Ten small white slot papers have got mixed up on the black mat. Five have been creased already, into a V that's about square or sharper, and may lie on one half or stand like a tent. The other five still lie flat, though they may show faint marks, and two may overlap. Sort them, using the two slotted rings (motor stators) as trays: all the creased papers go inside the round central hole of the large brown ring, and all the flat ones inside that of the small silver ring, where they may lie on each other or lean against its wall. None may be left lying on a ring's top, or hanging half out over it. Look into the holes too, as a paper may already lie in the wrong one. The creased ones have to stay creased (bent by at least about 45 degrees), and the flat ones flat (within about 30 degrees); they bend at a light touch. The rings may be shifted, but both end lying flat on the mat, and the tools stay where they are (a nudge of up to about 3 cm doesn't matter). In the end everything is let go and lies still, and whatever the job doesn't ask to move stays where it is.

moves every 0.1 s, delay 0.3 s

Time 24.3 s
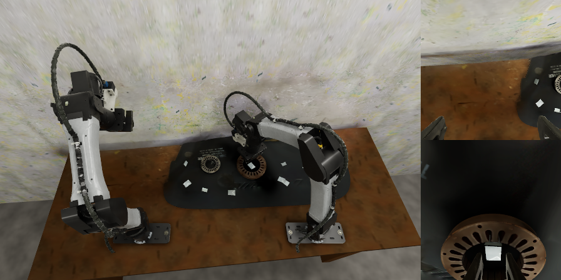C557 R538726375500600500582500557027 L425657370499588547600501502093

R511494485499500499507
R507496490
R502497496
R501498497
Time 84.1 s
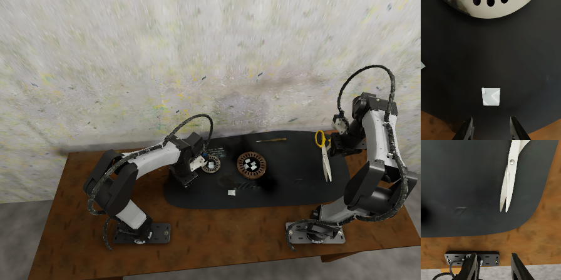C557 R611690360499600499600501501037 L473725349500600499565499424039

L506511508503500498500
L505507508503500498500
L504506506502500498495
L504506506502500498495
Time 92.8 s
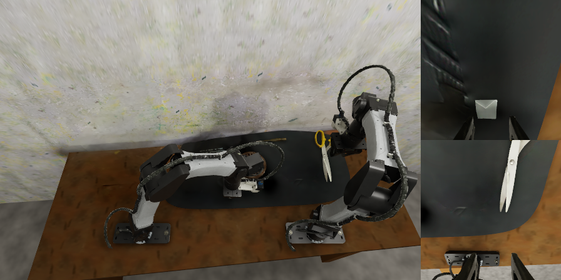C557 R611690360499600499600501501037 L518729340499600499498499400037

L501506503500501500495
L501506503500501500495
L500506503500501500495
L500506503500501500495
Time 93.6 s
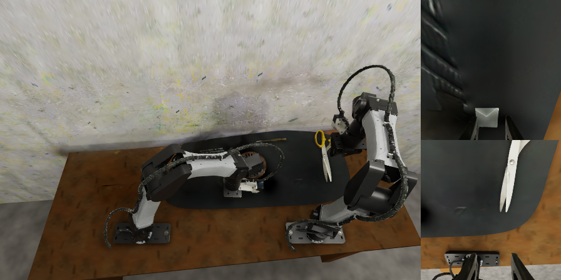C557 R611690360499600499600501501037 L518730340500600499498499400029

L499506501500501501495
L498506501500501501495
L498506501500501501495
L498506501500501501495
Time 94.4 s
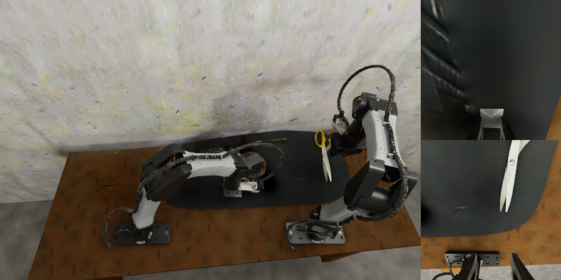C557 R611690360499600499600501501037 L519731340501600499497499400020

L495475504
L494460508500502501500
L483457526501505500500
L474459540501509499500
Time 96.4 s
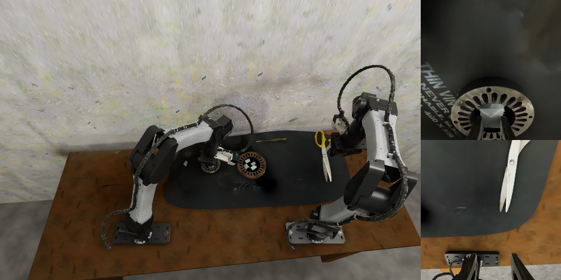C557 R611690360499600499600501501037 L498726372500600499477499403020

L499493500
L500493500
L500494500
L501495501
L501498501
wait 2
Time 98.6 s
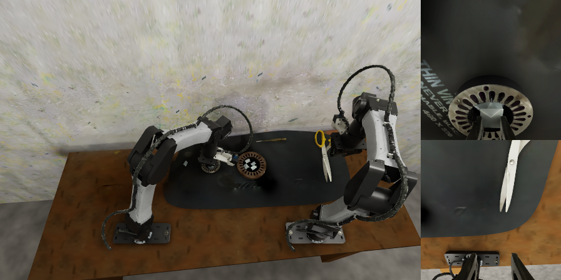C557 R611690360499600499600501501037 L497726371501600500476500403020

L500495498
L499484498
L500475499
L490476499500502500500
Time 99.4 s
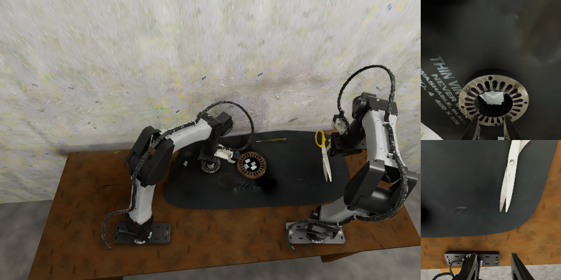C557 R611690360499600499600501501037 L498720372501600501475501403027

L436509502498514501500
L461513502500513500500
L479515501500511499500
L493513501501508499500
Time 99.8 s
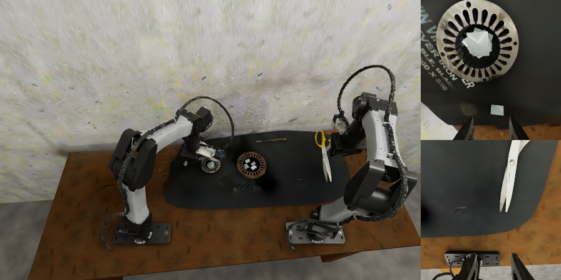C557 R611690360499600499600501501037 L479718373500600499470499404037

L499510501501505499500
L500507500
L500506499
L499505498
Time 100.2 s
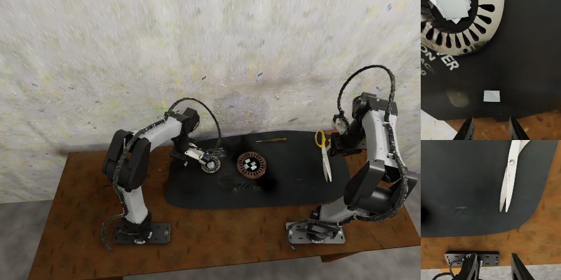C557 R611690360499600499600501501037 L471721374500600499462499407037

L498506497
L498506497
L498506496
L498505496
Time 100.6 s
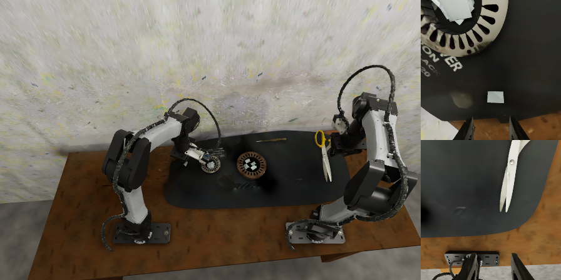C557 R611690360499600499600501501037 L472721375500600501461501408037

L499503497
hold
hold
hold
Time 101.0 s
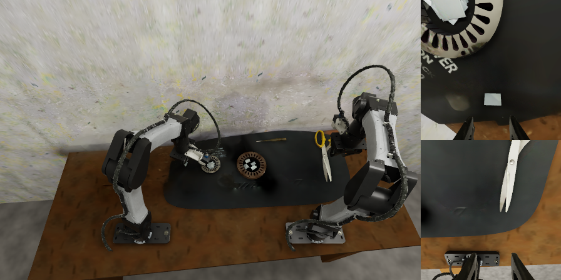C557 R611690360499600499600501501037 L471723374500600500460500408037

L500505499
L499509499499502500500
L499515498
L499519499
L499520500
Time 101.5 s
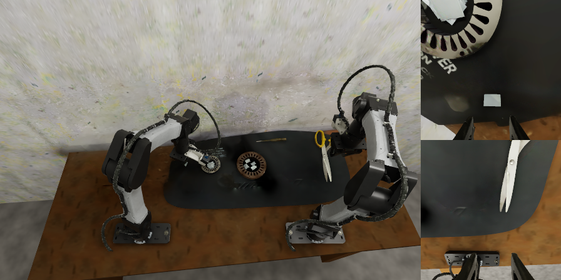C557 R611690360499600499600501501037 L471723373500600500460500408037

L500519501
L501514503
L501510503
L500507502
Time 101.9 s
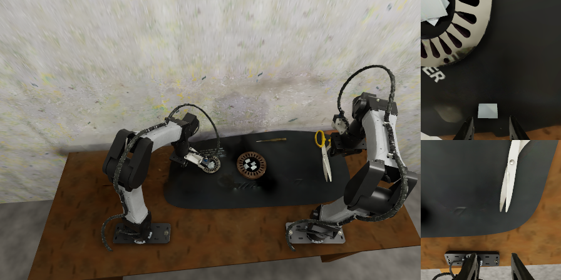C557 R611690360499600499600501501037 L471727373500600500458499409037

L499506500
L499506499499500500495
L499506498498500500495
L499505499498500500495
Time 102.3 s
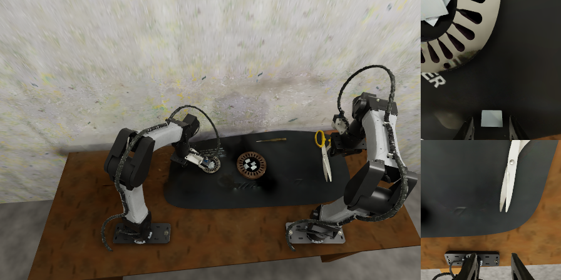C557 R611690360499600499600501501037 L471729374500600501458501409037

L499504499498500500495
L500502500499500500495
L500500500500500500495
L501499501500500500495
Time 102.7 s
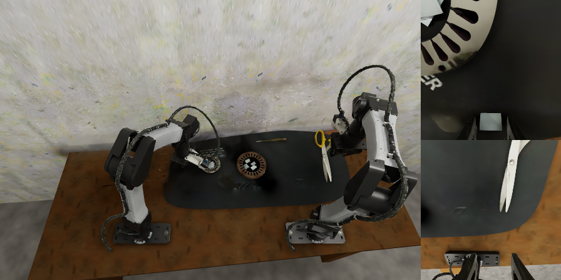C557 R611690360499600499600501501037 L471730373500600500458500409032

L501499501500500500495
L501499501500500500495
L501499501500500500495
L501499501500500500495
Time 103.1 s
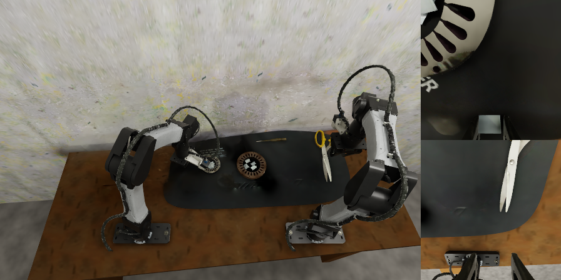C557 R611690360499600499600501501037 L471731373500600499458499409025

L501499501500500500495
L501499501500500500495
L500499501500500500495
L500499500500500500509
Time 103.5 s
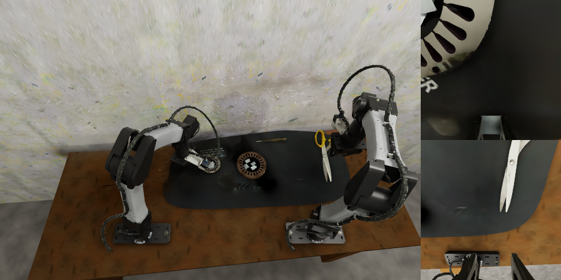C557 R611690360499600499600501501037 L471731373500600499458499409020

hold
hold
L500492499
L500485499
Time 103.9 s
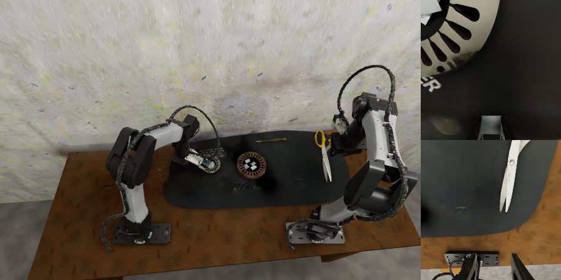C557 R611690360499600499600501501037 L471730373500600499458499409020

L504472499500498500500
L509462499500496499500
L530464498501487498500
L549469495500478497500
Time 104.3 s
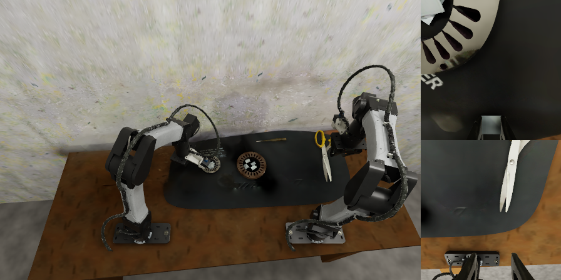C557 R611690360499600499600501501037 L471729374499600499458498409020

L572482492499469497500
L583493491497460497500
L587503492496454497500
L587504493497450497500
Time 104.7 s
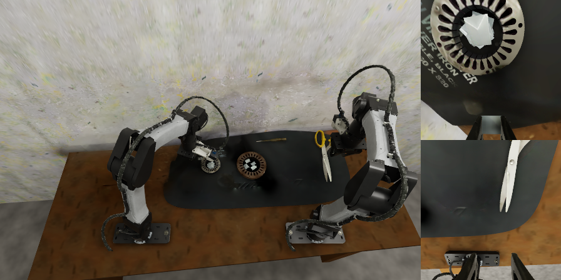C557 R611690360499600499600501501037 L482718375502600501467502406020

L586501495499448496500
L586500497500448496500
L573505497499453497500
L560510498499459499500
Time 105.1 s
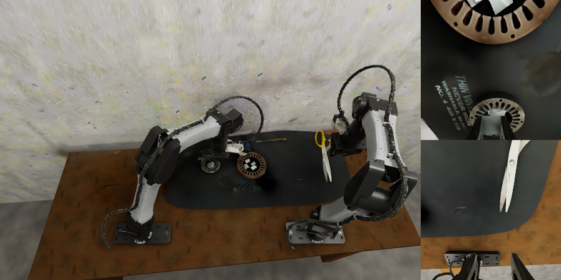C557 R611690360499600499600501501037 L512718373506600501502501400020

L531516498499469501500
L513519499499479502500
L498515500500486503500
L497512503501492502500
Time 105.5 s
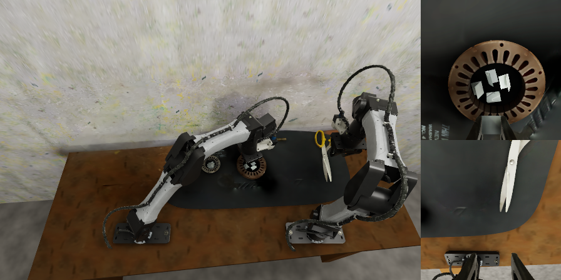C557 R611690360499600499600501501037 L539720371512599504539499408020

L497511503501495502500
L497510503502497502500
L498509504502497502500
L498509504502498502500
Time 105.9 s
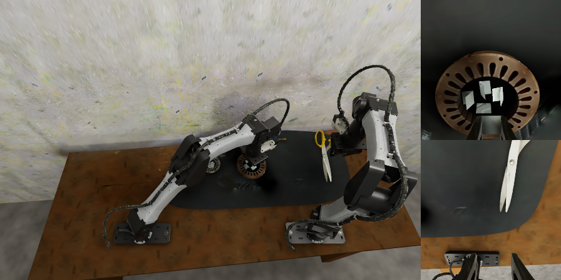C557 R611690360499600499600501501037 L541722370510599503551497414020

L498508504502498502500
L498508504502498502500
L499507503
L499505503
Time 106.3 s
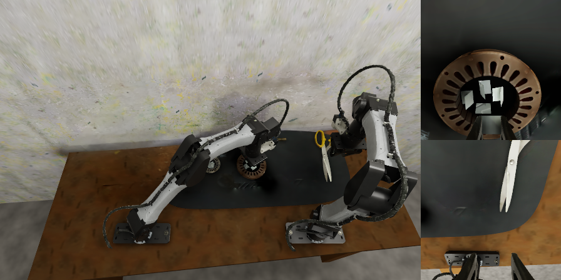C557 R611690360499600499600501501037 L541723370510599502552497415020

L500503502
hold
hold
hold
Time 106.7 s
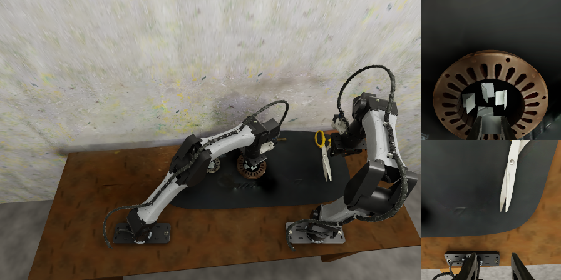C557 R611690360499600499600501501037 L540724370508600503553498415020

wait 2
L499500500
L498501501
L498504502
L498506502
L499508503
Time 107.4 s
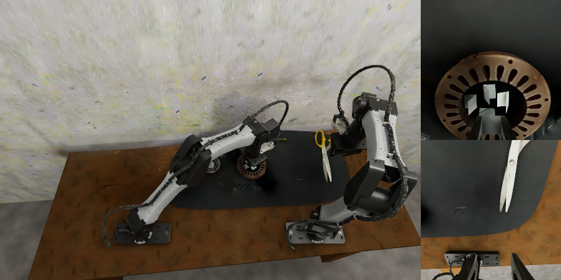C557 R611690360499600499600501501037 L540725371508600504553499416020

L499509503
L500505503
L501503504
L501500504501501499514
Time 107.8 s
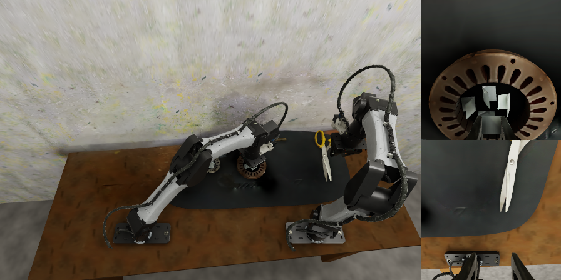C557 R611690360499600499600501501037 L540727370507600504553499416020

L500499503501501499506
L500493503
L499488503
L500477503
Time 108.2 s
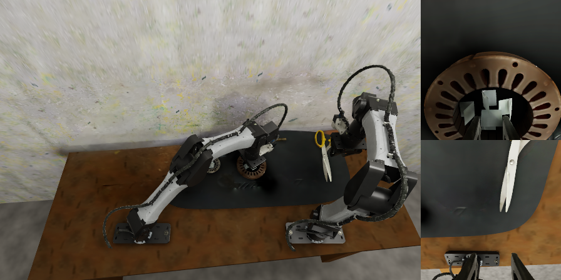C557 R611690360499600499600501501037 L540728370508600504553499416027

L501467503
L493466503501498499500
L483473501500497500500
L459476498498491502512
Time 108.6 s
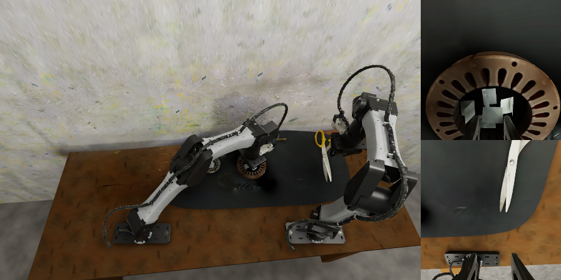C557 R611690360499600499600501501037 L540726371508600504553499415027

L442469499499485501512
L430458502501480498507
L429454506504477496500
L429457506505477495500
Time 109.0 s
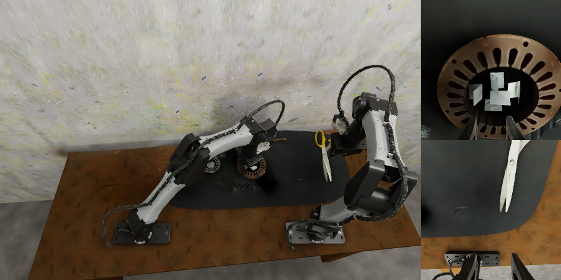C557 R611690360499600499600501501037 L533725370503600501557499418034

L429464504504477497500
L428468502503477498500
L427470501502477498500
L424470500502477499500
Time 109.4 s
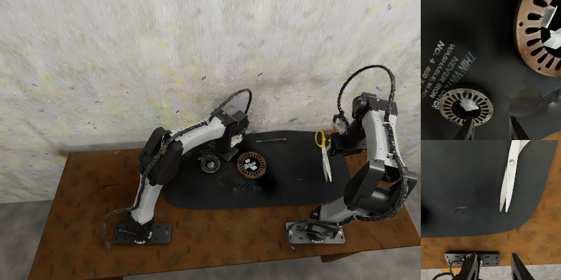C557 R611690360499600499600501501037 L508716370502600500574499433037

L423470498501477499500
L422471495500478500500
L422473492499479500500
L433476490498483500500
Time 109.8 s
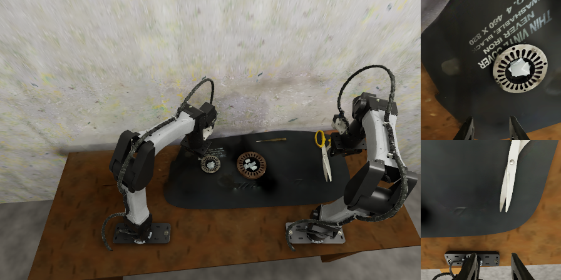C557 R611690360499600499600501501037 L483710372502600501589499455037

L444479489498487500500
L467484489499494500500
L483487489
L494489491
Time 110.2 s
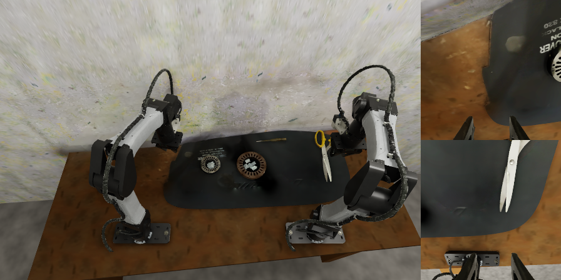C557 R611690360499600499600501501037 L458704374501600501598499480037

L497490492
L499490493
L499490493
L499490493
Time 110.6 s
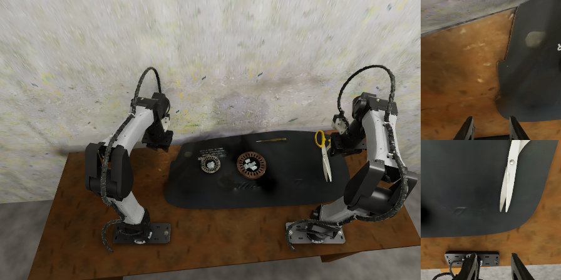C557 R611690360499600499600501501037 L452703373501600499599499484037

L499490493
L499491494
L500495496
L500499498
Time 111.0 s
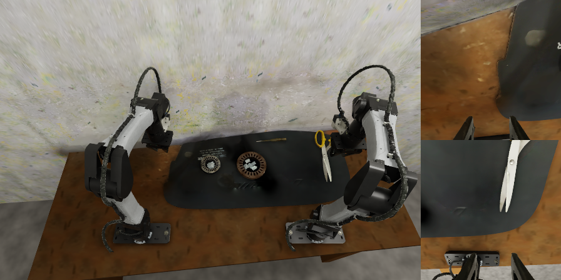C557 R611690360499600499600501501037 L452702372501600500599499483037

hold
hold
hold
hold
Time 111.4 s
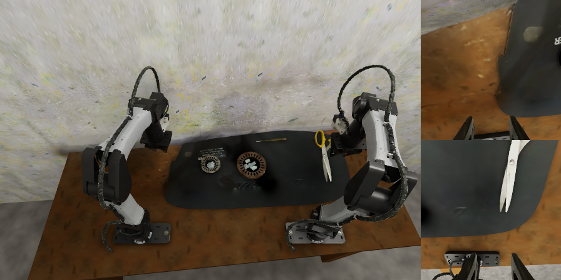C557 R611690360499600499600501501037 L452700371501600501598499483037

hold
hold
hold
hold
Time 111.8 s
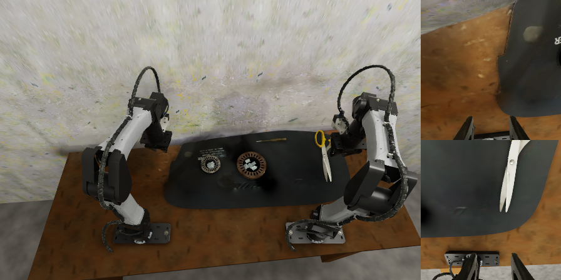C557 R611690360499600499600501501038 L452700371501600501598499483037

hold
hold
hold
hold
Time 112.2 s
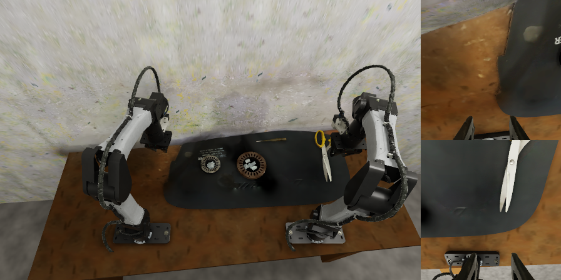C557 R611690360499600499600501501038 L452700371501600501598499483037

hold
hold
hold
hold
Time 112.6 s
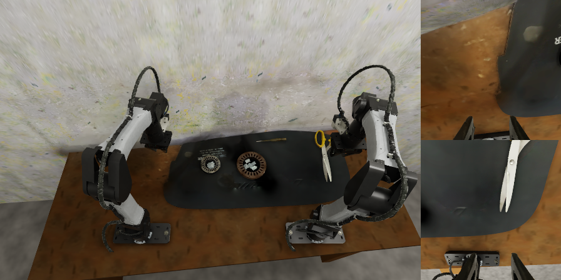C557 R611690360499600499600501501038 L452700371501600501598499483037

done
